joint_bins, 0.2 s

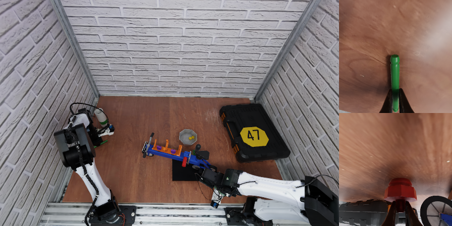R joints 62 68 32 -52 31 -93, 153 -205 44, 45 -22 -86, 44 90 0, 13. L joints 25 118 85 -57 0 80, 347 469 19, -1 1 -100, -82 -58 0, 8. Camera -115 66 891, 63 -1 -78, 1 -100 2

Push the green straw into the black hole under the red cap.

128 120 144 104 123 136 0 125 117 130 119 130 128 0
